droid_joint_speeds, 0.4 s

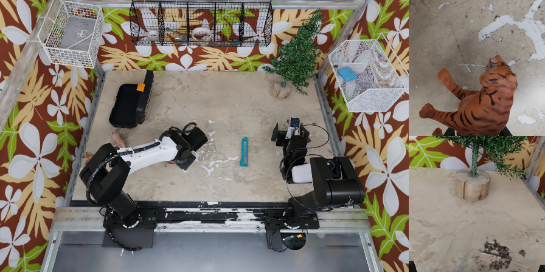R joints 2 85 11 62 12 -3, 355 -325 112, 96 -18 -22, -16 -98 10, 91. L joints -47 91 56 -48 -19 -9, 232 128 62, 31 13 -94, -59 -75 -30, 29. Camera -170 25 980, 48 0 -88, 0 -100 0

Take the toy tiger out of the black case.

[0.00, 0.00, 0.00, 0.00, 0.00, 0.00, 0.00, 0.38, -0.14, -0.03, 0.02, 0.66, 0.05, 0.85]
